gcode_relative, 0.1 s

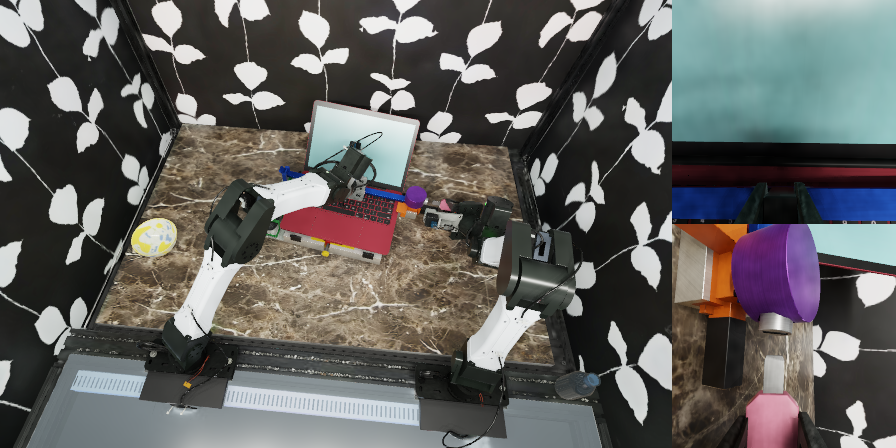R 445 -295 74, 83 35 -44, 49 -7 87, 29. L 503 -20 73, 69 -12 -71, -17 -99 0, 16. Camera -175 -28 909, 54 4 -84, 9 -100 2

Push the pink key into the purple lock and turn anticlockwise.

T1 G91 G1 X0.0 Y0.0 Z0.0 A0.0 B0.0 C0.0 S0.0
T2 G91 G1 X-1.2 Y1.4 Z2.5 A0.4 B0.7 C-0.3 S39.8
